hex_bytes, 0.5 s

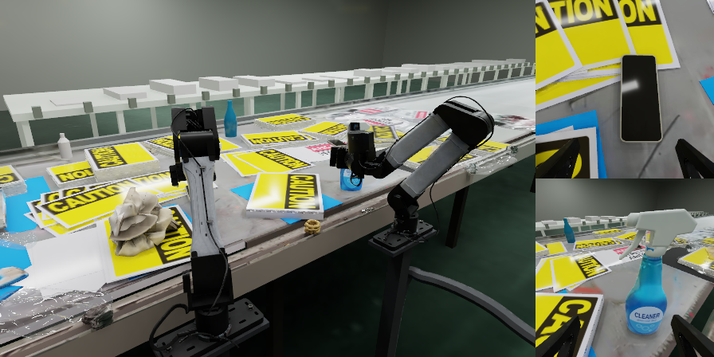R 275 359 1167, 2 10 100, 100 2 -2, 91. L -255 441 1110, -22 73 65, 94 0 33, 94. Camera 534, 0 36 93, 100 0 0

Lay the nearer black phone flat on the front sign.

80080080080080080009E7C483E89B8007F7802000
